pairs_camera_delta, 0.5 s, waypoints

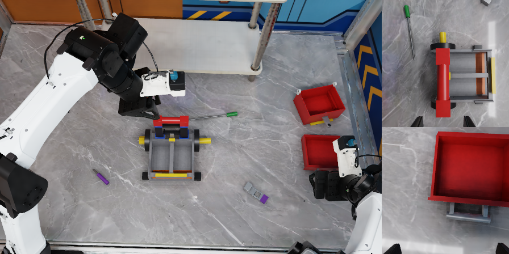R 350 130 848, -10 -7 99, 100 -2 10, 88. L -82 -42 771, 45 41 79, -2 89 -45, 37. Camera 890, 2 -43 -90

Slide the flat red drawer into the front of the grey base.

R: position x=+20 y=+11 z=-1 rotation rx=-0.1 ry=+4.9 rz=+3.7 grip=+1 | L: position x=+1 y=-1 z=-5 rotation rx=+0.6 ry=+0.6 rz=-0.2 grip=+1
